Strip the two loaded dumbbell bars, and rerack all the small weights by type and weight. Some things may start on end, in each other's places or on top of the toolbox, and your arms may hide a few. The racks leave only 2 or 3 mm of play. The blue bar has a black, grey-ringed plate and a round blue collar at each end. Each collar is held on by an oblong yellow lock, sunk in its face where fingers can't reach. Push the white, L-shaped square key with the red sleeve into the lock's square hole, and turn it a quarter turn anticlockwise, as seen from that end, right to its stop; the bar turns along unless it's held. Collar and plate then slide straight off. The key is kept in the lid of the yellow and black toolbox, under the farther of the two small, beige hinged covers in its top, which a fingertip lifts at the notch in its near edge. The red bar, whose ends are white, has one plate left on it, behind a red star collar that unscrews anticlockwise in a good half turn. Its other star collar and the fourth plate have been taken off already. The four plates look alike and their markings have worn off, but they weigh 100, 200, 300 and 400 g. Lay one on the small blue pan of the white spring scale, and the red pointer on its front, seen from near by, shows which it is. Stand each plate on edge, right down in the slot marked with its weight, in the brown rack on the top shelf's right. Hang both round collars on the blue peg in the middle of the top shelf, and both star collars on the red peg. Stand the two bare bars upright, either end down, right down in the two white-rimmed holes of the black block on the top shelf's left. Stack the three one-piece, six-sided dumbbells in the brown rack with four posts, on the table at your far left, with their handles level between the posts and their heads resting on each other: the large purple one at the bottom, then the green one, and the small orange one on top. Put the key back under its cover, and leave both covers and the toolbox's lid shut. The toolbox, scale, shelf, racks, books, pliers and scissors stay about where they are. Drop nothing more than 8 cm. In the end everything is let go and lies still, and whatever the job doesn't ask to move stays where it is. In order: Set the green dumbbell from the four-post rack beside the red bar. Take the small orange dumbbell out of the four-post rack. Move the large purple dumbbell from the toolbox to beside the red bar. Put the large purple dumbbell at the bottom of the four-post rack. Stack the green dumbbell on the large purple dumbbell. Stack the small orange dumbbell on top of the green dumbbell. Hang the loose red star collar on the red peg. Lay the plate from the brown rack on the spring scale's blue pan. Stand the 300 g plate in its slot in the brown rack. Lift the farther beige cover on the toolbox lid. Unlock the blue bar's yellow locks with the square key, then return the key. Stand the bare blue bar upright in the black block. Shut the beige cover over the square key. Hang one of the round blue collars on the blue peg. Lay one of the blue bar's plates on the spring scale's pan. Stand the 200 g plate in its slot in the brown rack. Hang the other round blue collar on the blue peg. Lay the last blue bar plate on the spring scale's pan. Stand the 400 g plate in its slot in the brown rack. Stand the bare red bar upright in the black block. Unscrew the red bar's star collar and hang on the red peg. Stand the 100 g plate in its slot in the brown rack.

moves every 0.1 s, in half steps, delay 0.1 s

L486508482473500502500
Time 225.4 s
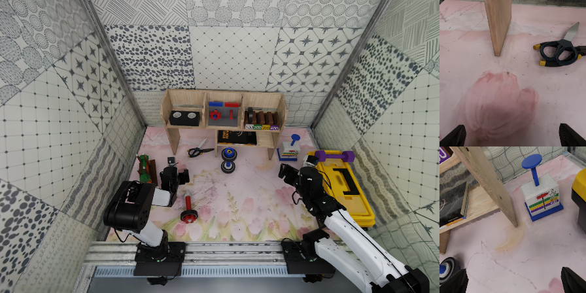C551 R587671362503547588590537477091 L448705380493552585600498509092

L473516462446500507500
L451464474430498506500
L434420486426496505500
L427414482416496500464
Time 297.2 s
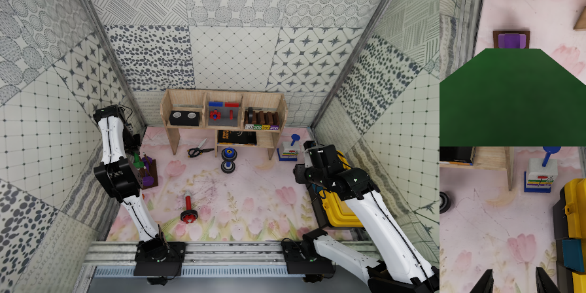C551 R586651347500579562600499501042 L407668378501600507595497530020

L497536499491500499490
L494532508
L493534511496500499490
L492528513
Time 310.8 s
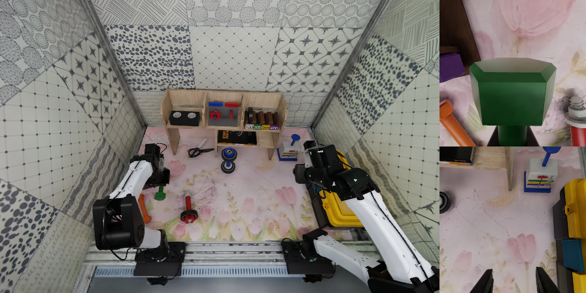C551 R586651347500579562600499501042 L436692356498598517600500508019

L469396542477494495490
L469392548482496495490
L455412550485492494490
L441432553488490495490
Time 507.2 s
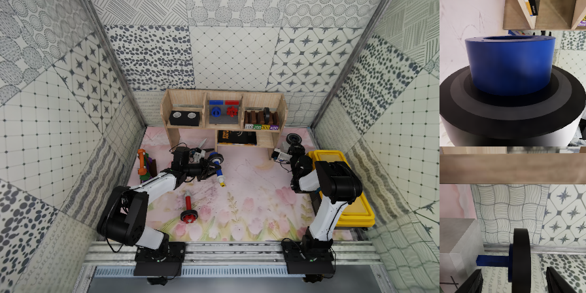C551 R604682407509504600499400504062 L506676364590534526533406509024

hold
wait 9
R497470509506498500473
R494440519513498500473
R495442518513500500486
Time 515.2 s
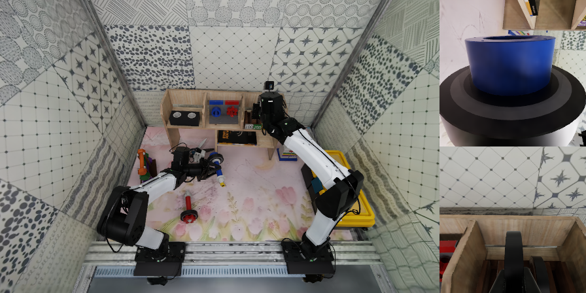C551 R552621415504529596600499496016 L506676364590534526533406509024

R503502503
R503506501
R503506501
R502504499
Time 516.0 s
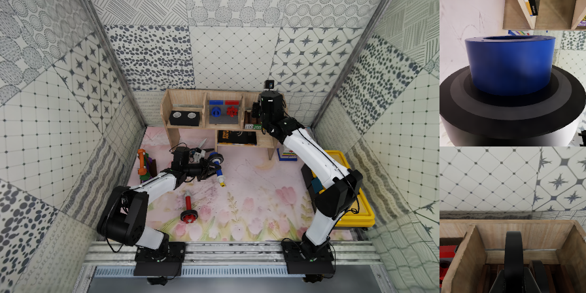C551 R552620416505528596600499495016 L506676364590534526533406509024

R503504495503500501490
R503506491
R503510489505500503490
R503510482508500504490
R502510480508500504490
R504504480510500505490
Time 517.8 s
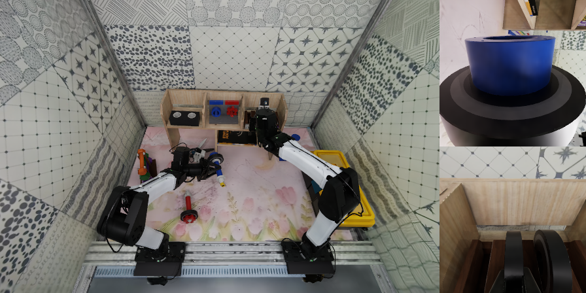C551 R552639416507528596600498494016 L506676364590534526533406509024

R499508496
R497512499
R497512497
R497510497
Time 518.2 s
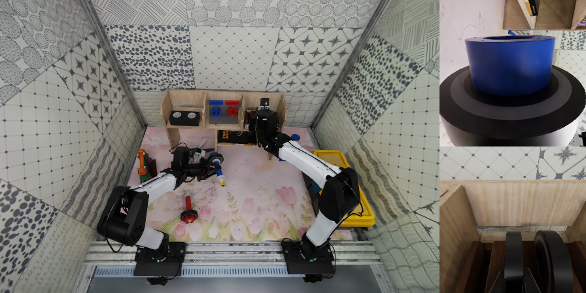C551 R552639416506527596600499494016 L506676364590534526533406509024

R499512496
R499512496
R499512496
R496512495
R496510495
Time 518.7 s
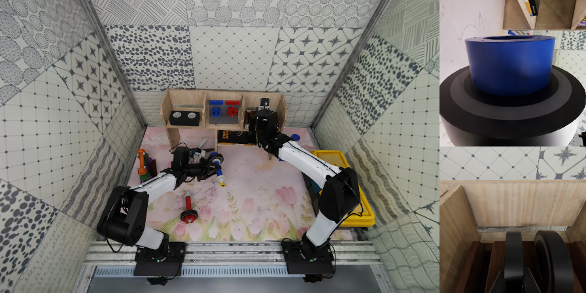C551 R552639416506526596600500493016 L506676364590534526533406509024

R498508494
R498508494
R498508494495498497490
R498508494495498497490
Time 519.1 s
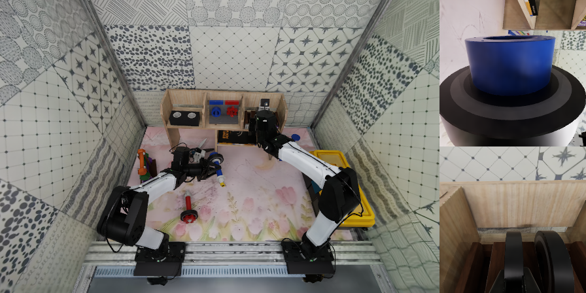C551 R552639416506525597600500493016 L506676364590534526533406509024

R499508496495498497490
R501508496495498497490
R501508496495500497490
R499508496
R499508498
R499508498
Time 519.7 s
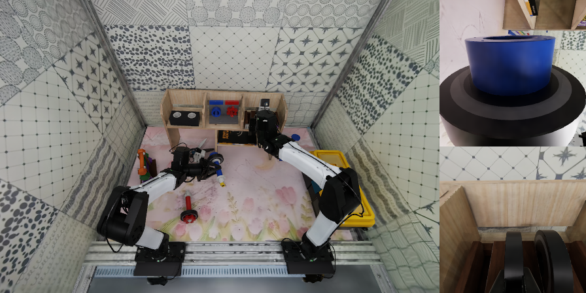C551 R552639416506526596600500494016 L506676364590534526533406509024

R499508498
R499508498
R499508498
R497508499
R497506499
R498506501
R498506501
R500506500
R500506500
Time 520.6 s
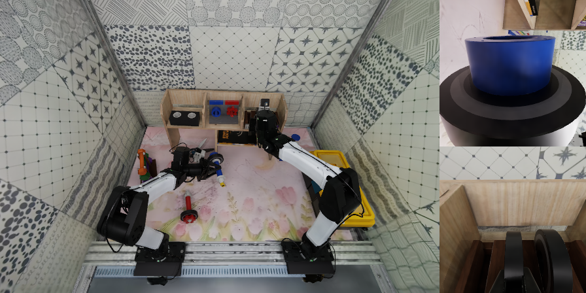C551 R552639415506526596600500494016 L506676364590534526533406509024

R498506501
R502506499497500499514 L500498500525508505490
R503508501497502499509 L501496497549518509490
R503500478499502496508 L503494497578526514490
R504478461 L503494495598532517490
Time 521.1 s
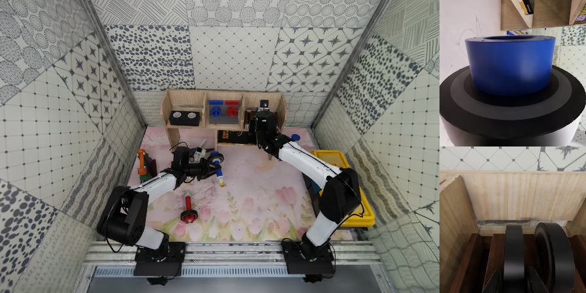C551 R552641414507530595600498494025 L506676365591533526535407496024

R501464432511498490500 L503494495607534518490
R499452412517494480500 L503492495609534519490
R489460396524484452500 L503490497609534519490
R480470387530476431500 L503490497609532519490
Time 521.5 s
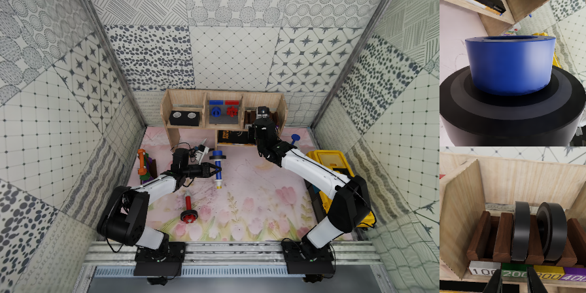C551 R550642402504531595599489499025 L507675364592529527539423450024

R472490383532470418540 L503494495609530519490
R469498384535468413540 L503498495607530520490
R471496383537468414527 L503500495607528520490
R471492383540468417507 L501500496605526518490
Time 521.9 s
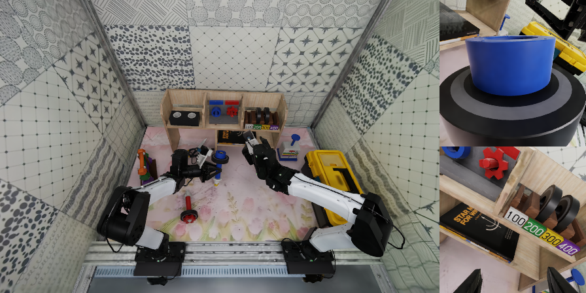C551 R542650377491524597579443521067 L507673364594523526533470411024

R469488384544468423500 L500502494605524518490
R467490387547468426500 L500502494603524519490
R457508392550468427500 L502504493603522519490
R450522397550470427500 L502504493603522519490
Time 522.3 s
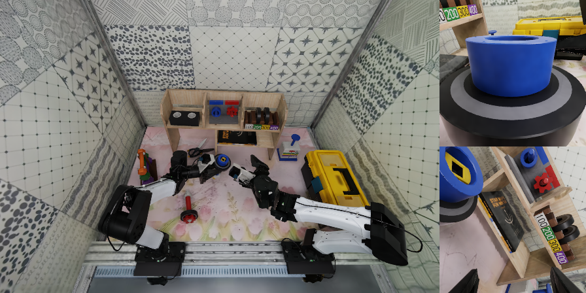C551 R535656358476517596545414526070 L508671364595518526523516404024

R444528398551472431500 L502508493601520520490
R440532400552474435500 L500510494599518520490
R441548408546474441500 L498512494597514519490
R442562418538474448500 L498516494595514520490
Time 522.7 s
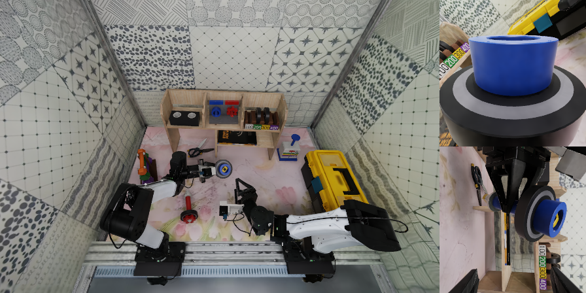C551 R523669338459512590497401512070 L508669363596513525510567426024

R456524474527486474500 L500518494593512520490
R466484526518498498500 L500520494591510521490
R481454540511504515500 L498526494573508518490
R484450528509502520500 L498532494556506516490
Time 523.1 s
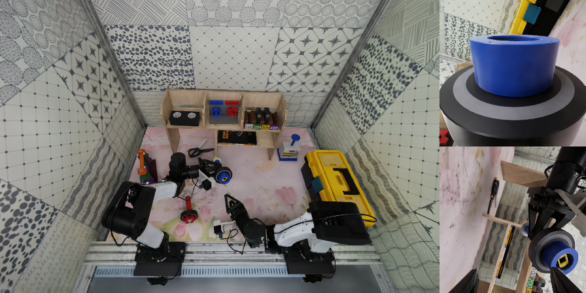C551 R516679333454513588473404500070 L509667361597508523498597477024

R489464510506498517500 L497532499538502513490
R491472505505498515500 L497530503529500512490
R493476504504498513500 L495528504513498508490
R494476506504498513500 L496528506498496507490
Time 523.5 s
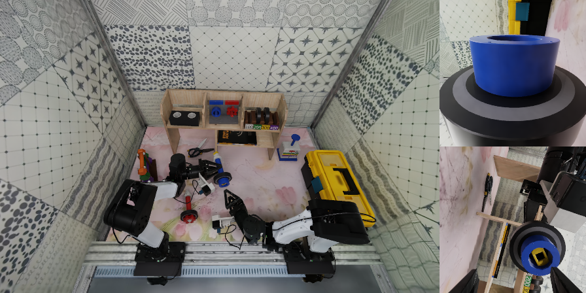C551 R515677334454511588475403498070 L509667361598506521493600502024

R496478506504500513500 L497530503487494504490
R497482505504500511500 L497530503482494504490
R499486503502500508500 L497530503478494503490
R501490502 L497532503476494504490
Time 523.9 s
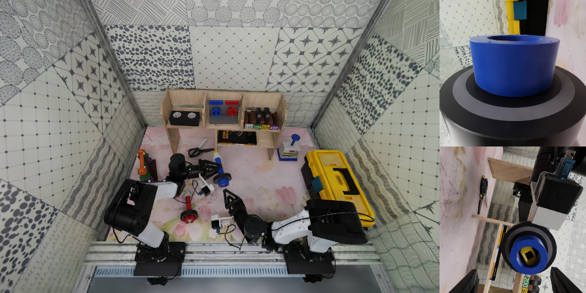C551 R514675334452507587479402496070 L509667361598505521493599509024

R501494502 L497532503476494504490
L497530503478494503490
L497522503484496501490
L499510503490496501490
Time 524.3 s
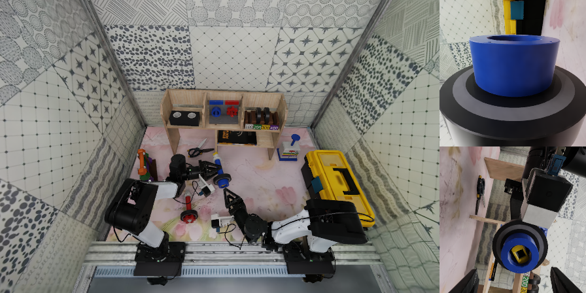C551 R514674334452506588480402496070 L509670361597508522491600502024

hold
hold
L500494500
L501492497
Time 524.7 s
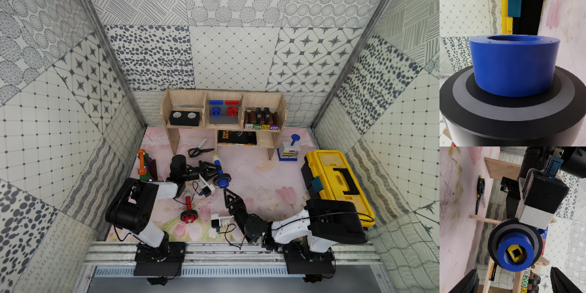C551 R514674334452506588480402496070 L508672361597510524490599497024

L501492497
R496500506 L501492497
R492500513498496501500 L501492497
R490500526 L501492497
R489502531 L501492497
R488504529 L501492497
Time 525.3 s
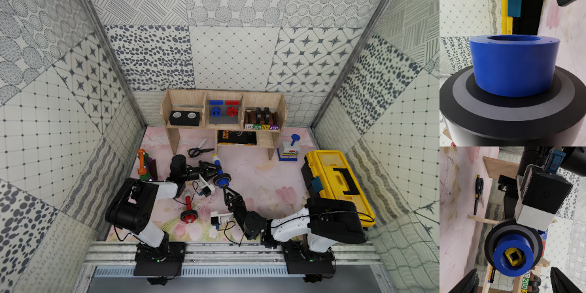C551 R514673337452506588481402496070 L508672361597510524490599497024

R486506521 L501492497
R484512516 L499492498
R483516514 L500494500
R485518513
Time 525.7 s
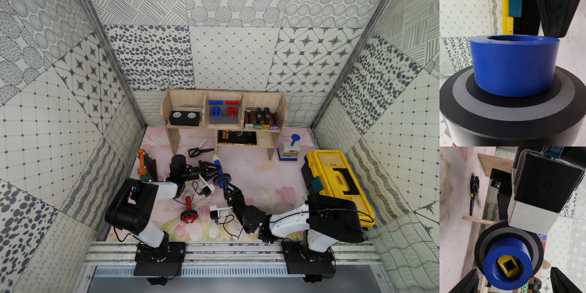C551 R513672342452505587482402496070 L508671361597510524491600497024

R490518509
R490518509
R490518509
R490516508
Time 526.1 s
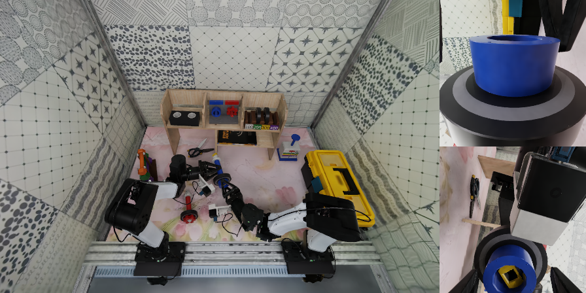C551 R511672344451506587482402496070 L508671361597510524491600498024

R495514504
R496514499499500496460
R496514499499500498460
R498514501499500498460
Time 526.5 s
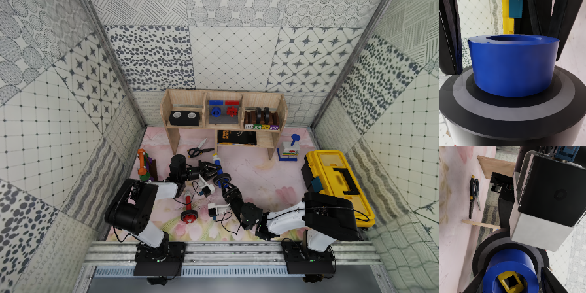C551 R511673344451506587482402496048 L508671361597509523491600498024

R498510501500500500460
R498510501499500498460
R497510499499500498460
R500508500
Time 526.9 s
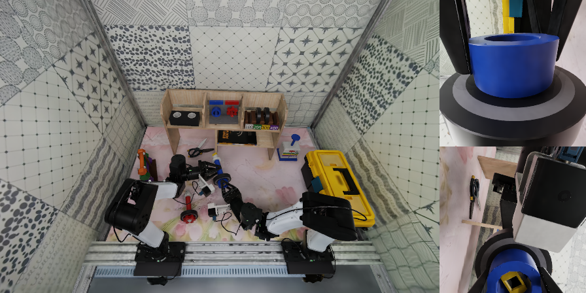C551 R510673345451505587483402496045 L508671361597509524491600499024

R500508500
R500508500
R500508500
R500508500
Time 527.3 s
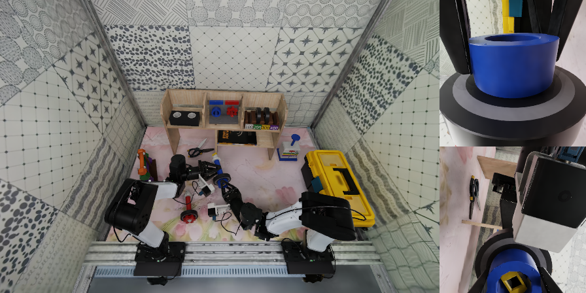C551 R510673345451505587483402496045 L508671361597509524491600499024

R503508501
R502506499
R502506499
R502506499
R502506499
R502506499
R502506499
R502506499
R502506499
R502506499
R502504499
R502504499
R502504499
R502504499
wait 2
R511500490499502498490
R521498481500504500490
R528498464500506500490
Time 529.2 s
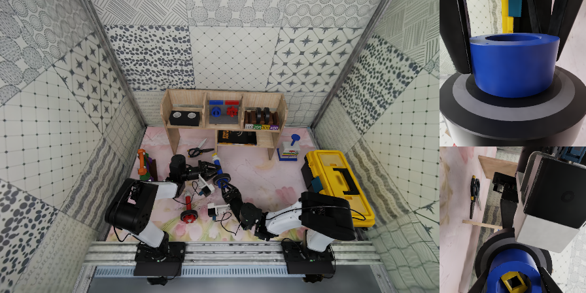C551 R511673344451506587482402496045 L508672361597510523491600498024

R533500452497508499490
R535504438496506495490 L499496503
R535510428493504492490 L499496503
R526440450490500514490 L497504499
